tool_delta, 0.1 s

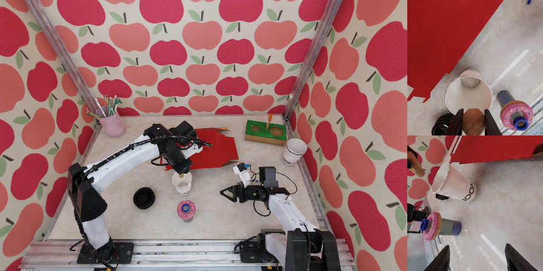R 82 767 346, -83 48 28, 55 69 47, 62. L -90 682 402, 19 97 12, 65 -4 -76, 23. Camera 861, -1 76 65, 100 2 0

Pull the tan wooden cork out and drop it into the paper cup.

R514516484491502524493 L490497511504494499489
